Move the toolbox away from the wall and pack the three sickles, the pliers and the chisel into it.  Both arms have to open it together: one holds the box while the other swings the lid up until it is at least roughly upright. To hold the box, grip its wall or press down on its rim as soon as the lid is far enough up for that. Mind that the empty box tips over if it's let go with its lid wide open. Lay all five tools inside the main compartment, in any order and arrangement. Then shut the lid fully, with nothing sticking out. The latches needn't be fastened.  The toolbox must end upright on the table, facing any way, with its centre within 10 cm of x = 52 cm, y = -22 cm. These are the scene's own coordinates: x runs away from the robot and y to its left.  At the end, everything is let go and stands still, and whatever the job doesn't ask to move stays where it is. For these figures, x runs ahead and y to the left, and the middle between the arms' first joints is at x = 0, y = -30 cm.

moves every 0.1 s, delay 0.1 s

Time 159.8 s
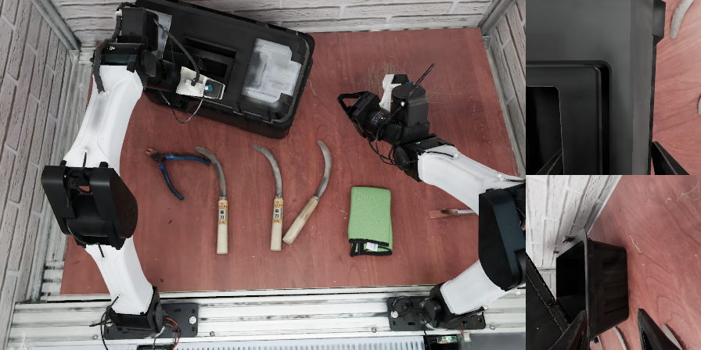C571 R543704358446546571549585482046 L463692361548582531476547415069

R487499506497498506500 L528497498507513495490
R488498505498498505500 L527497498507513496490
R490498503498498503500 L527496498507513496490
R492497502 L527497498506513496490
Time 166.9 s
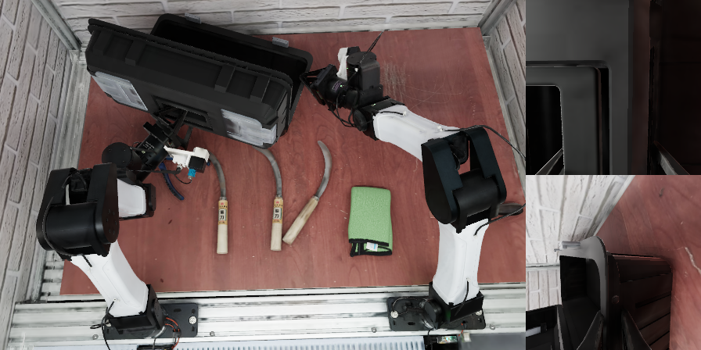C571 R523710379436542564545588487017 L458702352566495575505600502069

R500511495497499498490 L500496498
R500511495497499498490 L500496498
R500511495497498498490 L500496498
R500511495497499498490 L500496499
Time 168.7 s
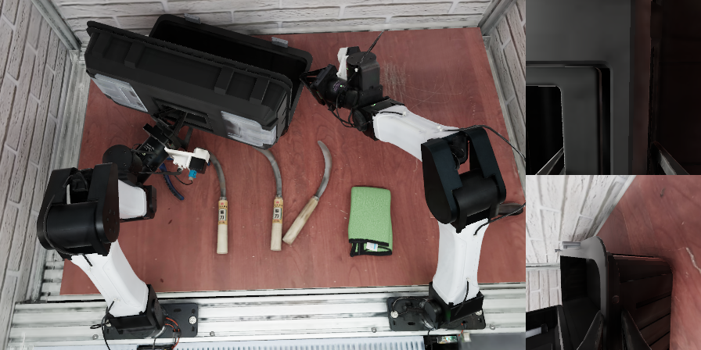C571 R522710379435542564545588487016 L458702352565495576505600502068

R500511494496499498490 L500497500
R500511494496499498490 L500497500
R500511494496499498490 L500497500
R500511494496499498490 L500497500
R500505497498499499529 L500497500
R500500500500500500529 L500497500
R505495495500500500523 L500497500
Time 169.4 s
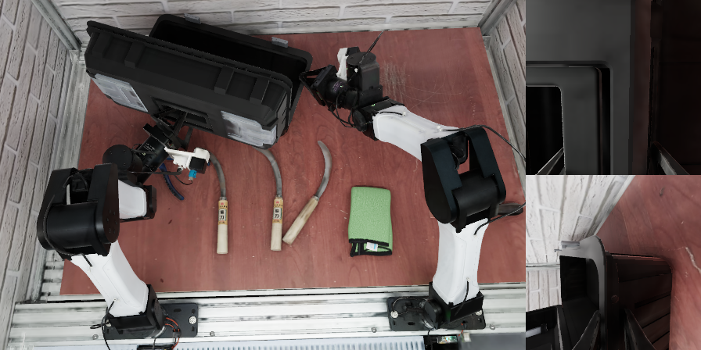C571 R522713378435544562546588485044 L458702352565495576505600502068

R511479493 L500497500
R518473490502502500500 L500497500
R523469486500503499500 L500497500
R528463486499506497500 L500497501
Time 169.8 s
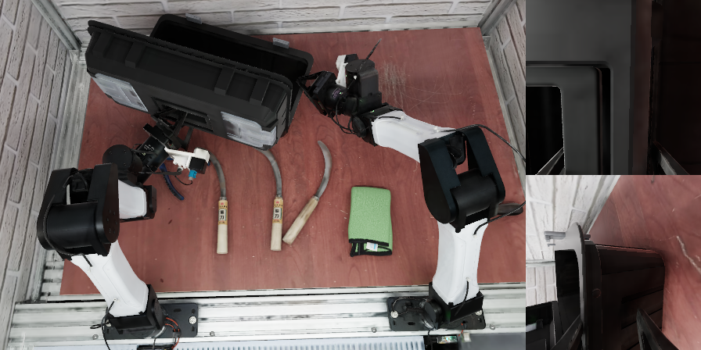C571 R523713374434544561545588486044 L459702352566495575505600501068

R536458487498510495500 L500497501
R545459486496516492495 L500497501
R552462486495520489495 L499497501
R552468483495521488500 L499497501
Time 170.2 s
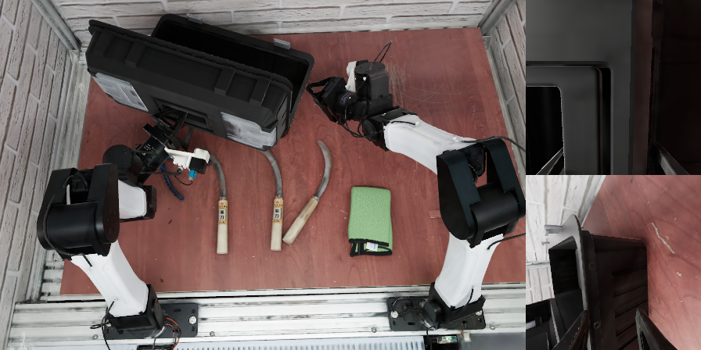C571 R530710367442554562550583475040 L459702352566495575506600501068

R552474481496521488500 L499497501
R552482478496520488500 L500497501
R552485478496519489500 L500497501
R552484478497519489500 L500497501
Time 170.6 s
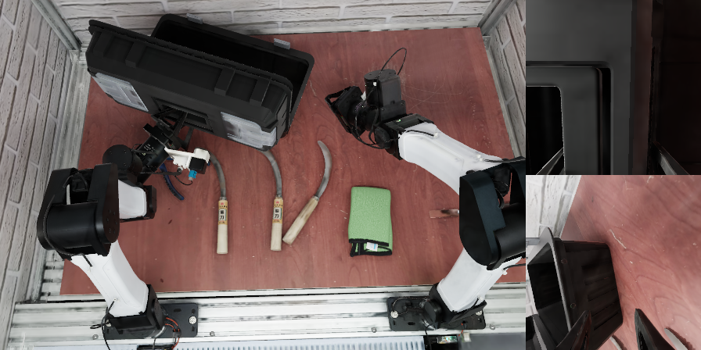C571 R541712359459567562556573459040 L459702352566495575506600501068

R551482479498519489500 L499497501
R550480479498519489500 L500497501
R550480479499519489500 L500497501
R551481478498519489500 L500497501
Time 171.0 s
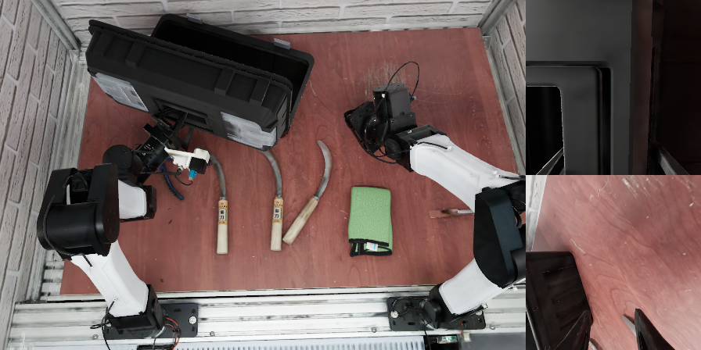C571 R552715350475576560557562446040 L459702352566495575506600501068

R552483476498520488500 L500497501
R552482476498520488500 L500497501
R552483475498520487500 L500497501
R553482475497520487500 L500497501
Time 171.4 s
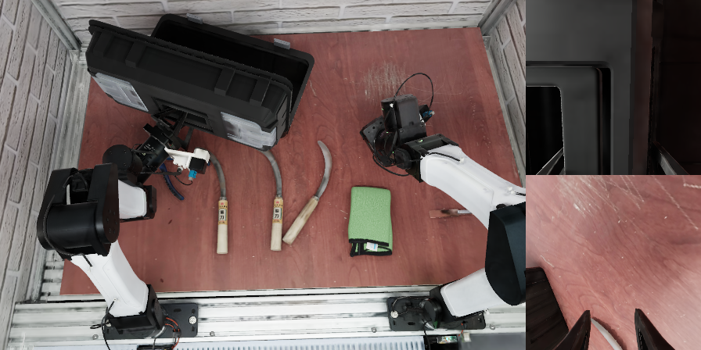C571 R563717342491582556556551434040 L459702352566495575506600501068

R553483474497521487500 L500497501
R553484472497521486500 L499497501
R552485470497520486500 L499497501
R552486470497520486500 L500497501
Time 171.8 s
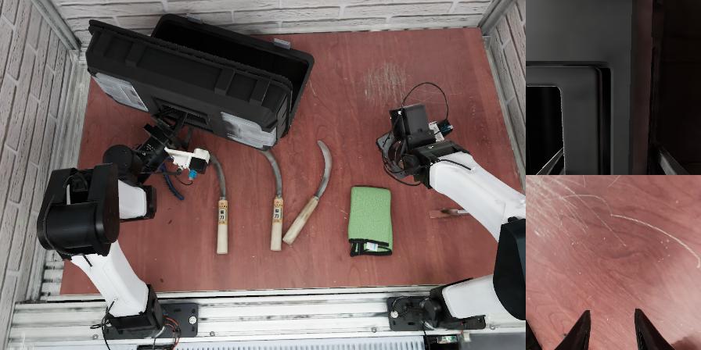C571 R574719334509587549551538423040 L459702352566495575506600501068

R552486470497520485500 L500497500
R551487469497519485500 L500498500
R550487468497519485500 L499498500
R550486467498519485500 L499497500
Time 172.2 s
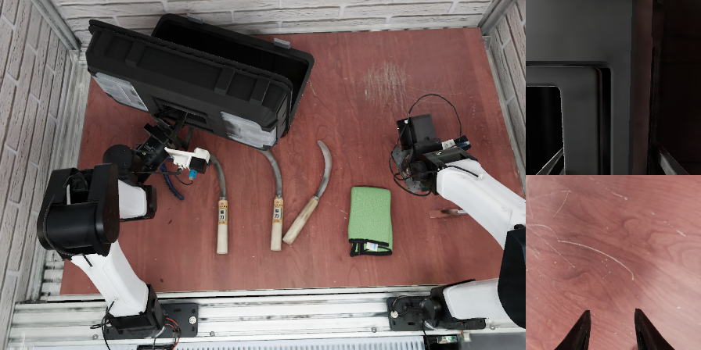C571 R585722325526589539543525413040 L459702352566495575506600501068

R550485468498519484500 L499498500
R549484467498519484500 L500498500
R549484467497518484500 L500498500
R548482465497518483500 L499498500
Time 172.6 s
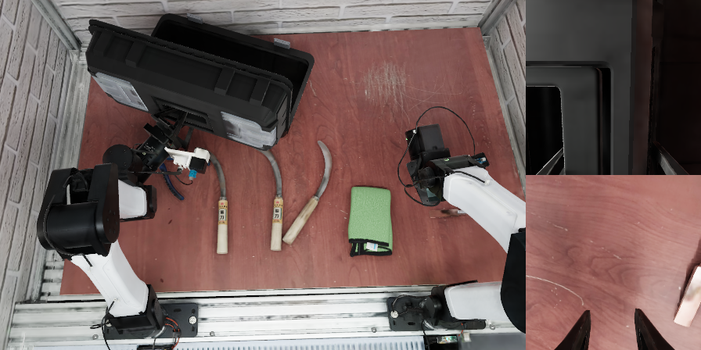C571 R596725316540587527533514407040 L459702352566495575506600501068

R546481467497517484500 L500498500
R536480475499514486500 L500497500
R533480478500513487500 L500498500
R529480480500511487500 L500498500
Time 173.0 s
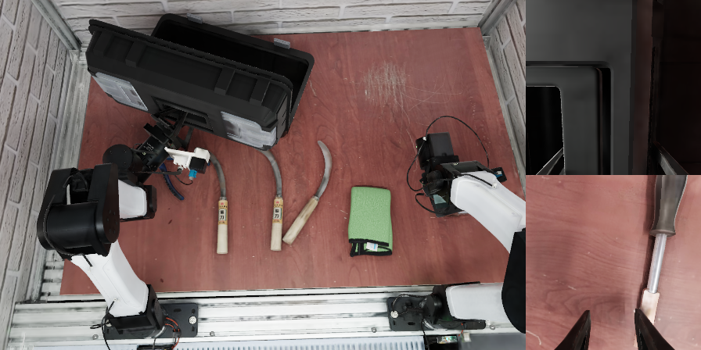C571 R605726309551584517523506403040 L459702352566495575506600501068

R529481479500511488500 L500498500
R527481482500510489500 L500498500
R523481486501509490500 L500498500
R521482489502507490500 L500498499
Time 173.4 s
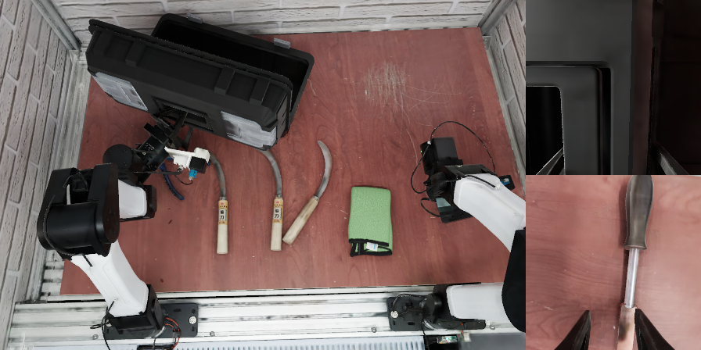C571 R610726305556582510516501401040 L459702352566495575506600501068

R519485489502507491500 L500498499
R518487489501506491500 L500498499
R518487492502506492500 L500498499
R518488493502506492500 L499498499
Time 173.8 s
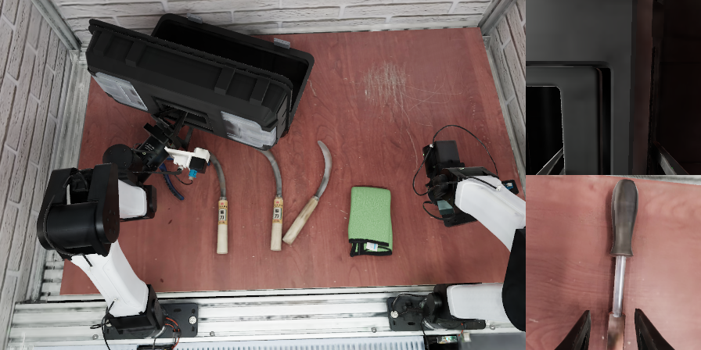C571 R612727302559581508514499401040 L459702352566495575506600501068

R517488494502506492500 L500497499
R515487495502505492500 L500498499
R513485497503504493500 L500498499
R513484498503504493500 L500498499
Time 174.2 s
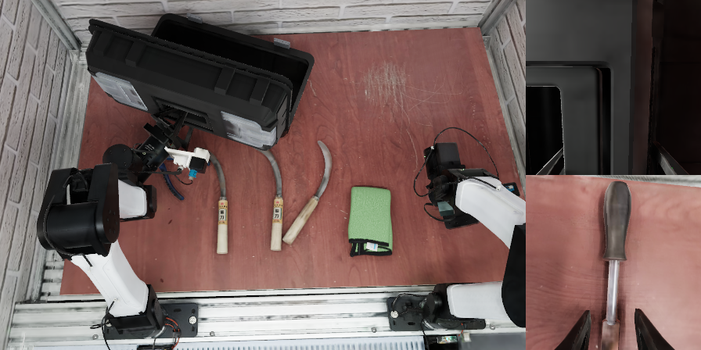C571 R613728301560580506512498401040 L459702352566495575506600501068

R513484498503504493500 L500498499
R512483498503504493500 L500498499
R510484499503503494500 L500497499
R507487500503502496500 L500498499
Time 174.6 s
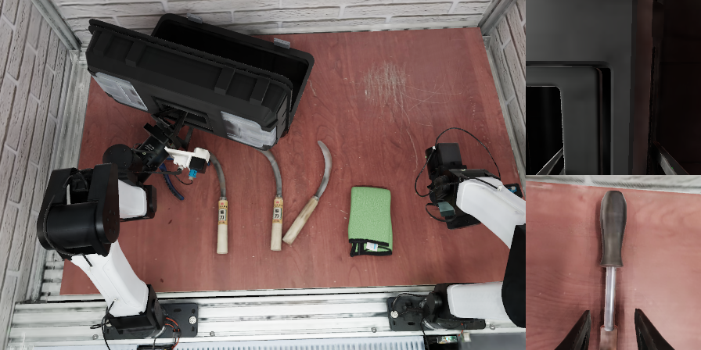C571 R615726301563578505510499401040 L459702352566495575506600501068

R504491501502501498500 L500497499
R502495501 L500498499
R500498502 L500497499
R499498503 L500497499
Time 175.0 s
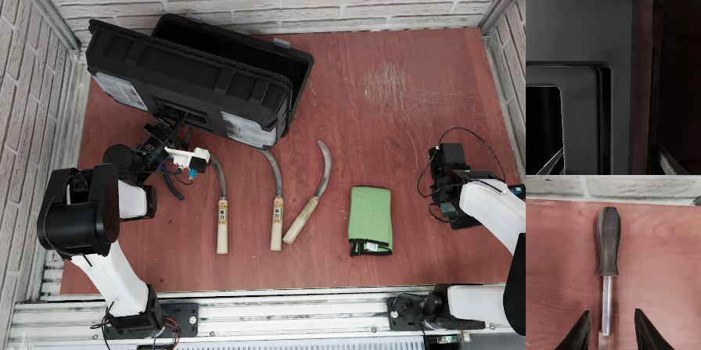C571 R616724300565576505509500400040 L459702352566495575506600501068

R499499503 L500497499
R499499503 L500497500
L500497499
L500497500
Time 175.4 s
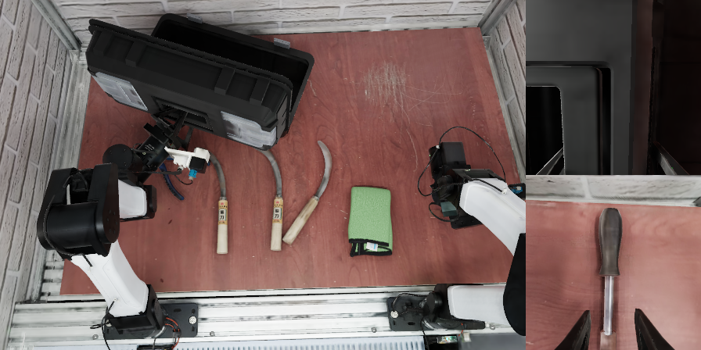C571 R616724301565576506509500400040 L459702352566495575506600501068

L500497499
L500498499
L500498499
R502507501500501500500 L500497499
R504513503 L500498499
R506519503500502500500 L500498499
R507524501499502500500 L500498499
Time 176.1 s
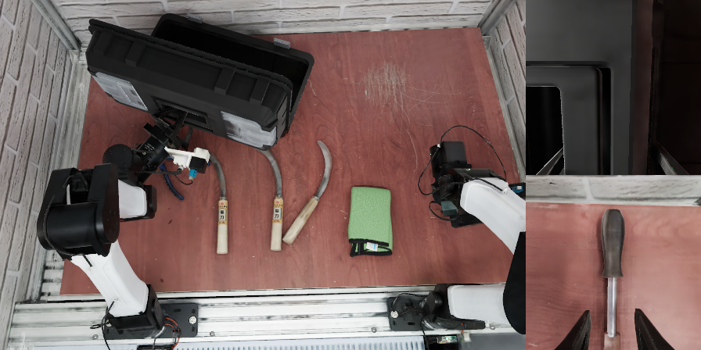C571 R617725302565576506507502400040 L459702352566495575506600501068

R506524499 L500498499
R505525497498501500500 L501497499
R503524496 L501497499
R502523496 L500498499
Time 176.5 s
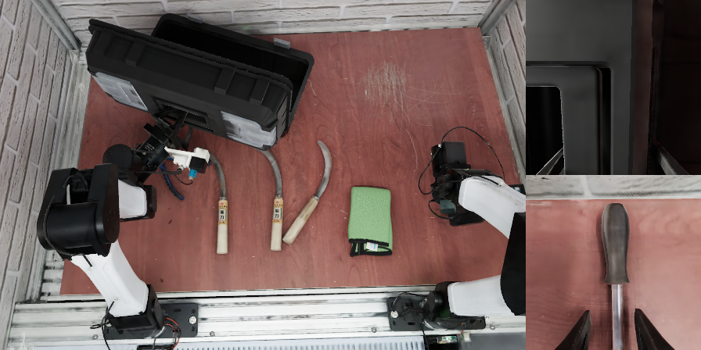C571 R619730304565576505505502400040 L459702352566495575506600501068

R501521495 L500498500
R501521495 L500498500
R501517494 L501497499
R500515493 L500497500
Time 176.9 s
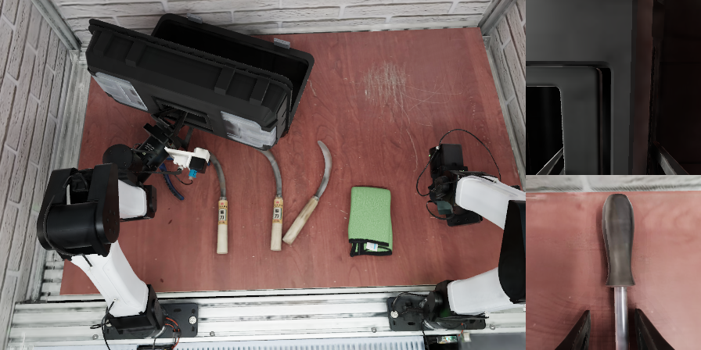C571 R620733304567574505505503400040 L459702352566495575506600501068

R498515491497500503460 L500497500
R497515491497500503460 L500498500
R496515491497500504482 L501497499
R496515491497499504490 L501498499
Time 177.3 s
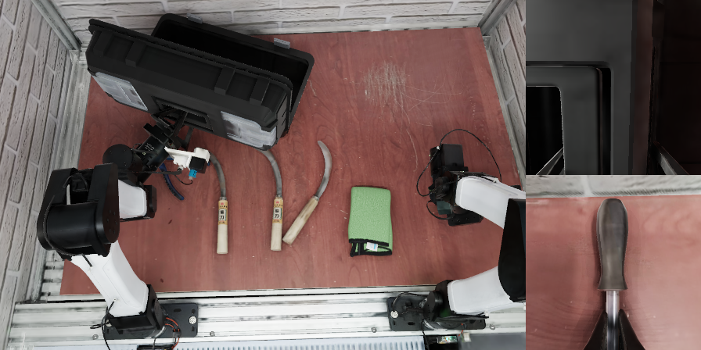C571 R620733304567574506505504400010 L459702352566495575506600501068

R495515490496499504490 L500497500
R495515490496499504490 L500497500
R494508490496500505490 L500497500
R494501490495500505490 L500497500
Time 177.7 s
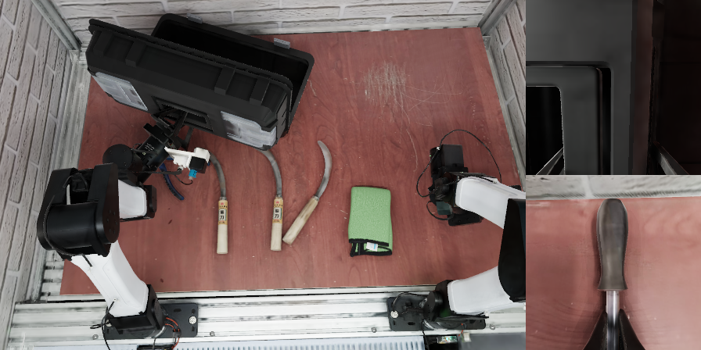C571 R621733304568573506505504400010 L459702352566495575506600501068

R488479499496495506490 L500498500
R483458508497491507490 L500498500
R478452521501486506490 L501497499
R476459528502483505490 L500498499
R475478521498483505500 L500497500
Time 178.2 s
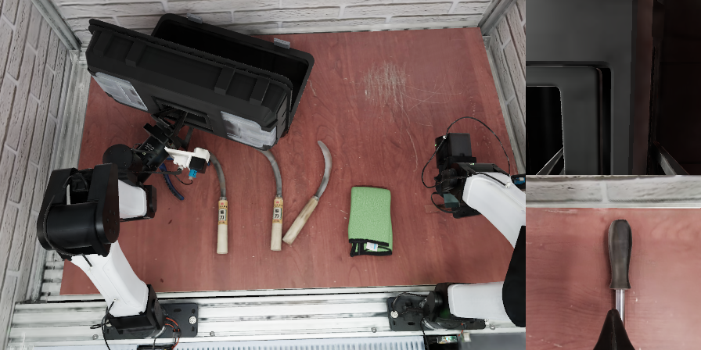C571 R616720311563576516514509401000 L459702352566495575506600501068

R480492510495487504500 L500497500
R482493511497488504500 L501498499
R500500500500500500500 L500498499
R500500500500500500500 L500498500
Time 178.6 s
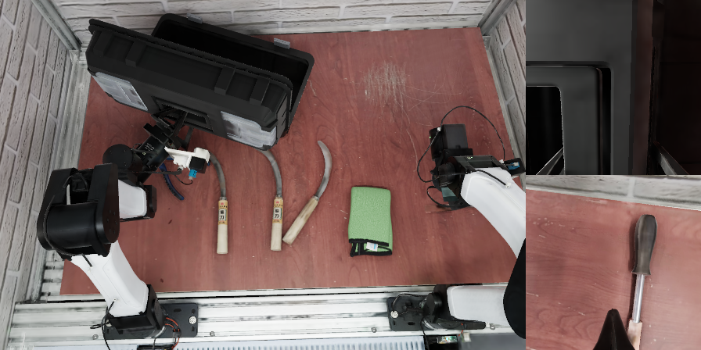C571 R611718312559579519523506403000 L459702352566495575506600501068

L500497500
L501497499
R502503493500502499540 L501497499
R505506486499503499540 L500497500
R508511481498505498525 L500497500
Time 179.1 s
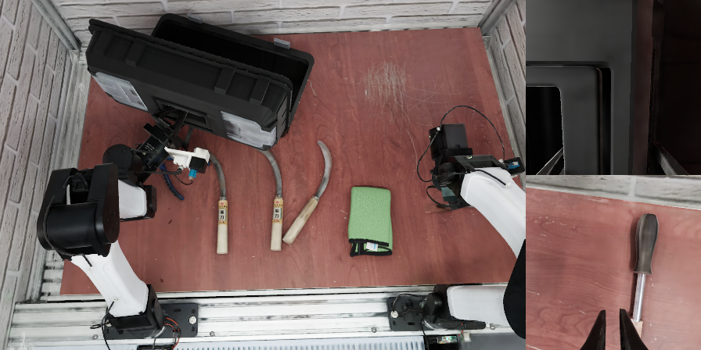C571 R612719311559579518523505403038 L459702352566495575506600501068

R510512480499506497500 L500497500
R511514485500507497500 L500497500
R512515489500508496500 L500497500
R511517493500509495500 L500498500
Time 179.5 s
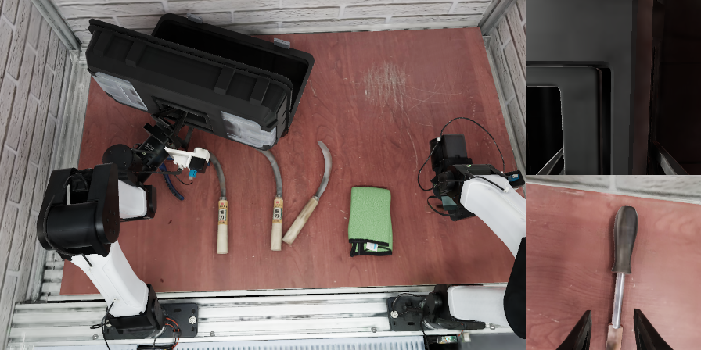C571 R614723306560579512517502402039 L459702352566495575506600501068

R510521494499509495500 L500497500
R508522495499508495500 L500497500
R508520495499507496500 L500497500
R507514497500505496500 L500498500
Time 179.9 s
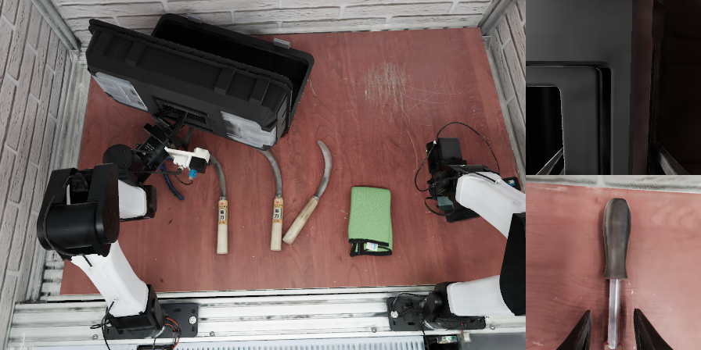C571 R615730306562578507510500401039 L459702352566495575506600501068

R506511497500504497500 L500498500
R505510497500503497500 L500497500
R504511496500502497500 L500497500
R504509495499501497500 L500498500
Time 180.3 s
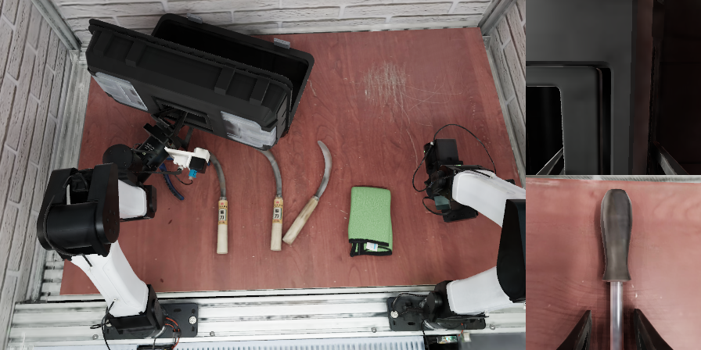C571 R616733306563577506508502400039 L459702352566495575506600501068

R504510495 L500497500
R502512494 L500497500
R501515493 L500497500
R499515493 L500498500
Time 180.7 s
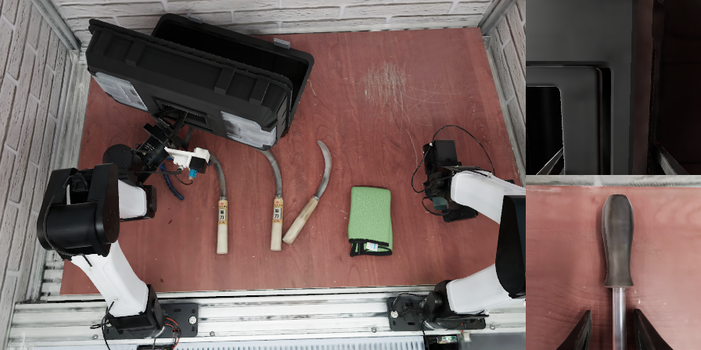C571 R618733307567574507508503400039 L459702352566495575506600501068

R498515492497501502500 L500497500
R496515491497501504500 L500497500
R495515491497500504500 L500497500
R494515491497500505500 L500498500
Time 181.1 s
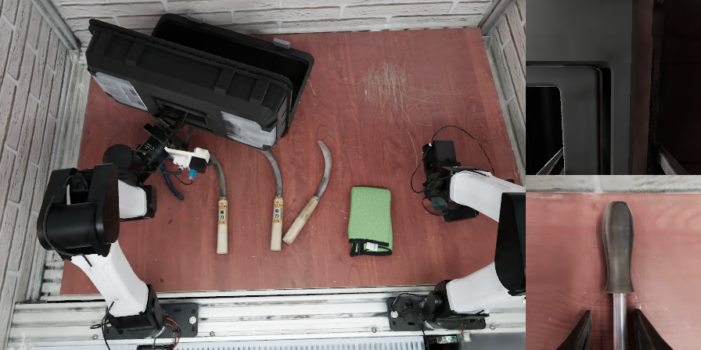C571 R619733307568573507507503400039 L459702352566495575506600501068

R494515490497500505500 L500498500
R494515490496500505500 L500497500
R494515490496500505500 L500497500
R494515491496500506500 L500497500
R494515491497500506500 L500497500
R494515491497500505461 L500498500
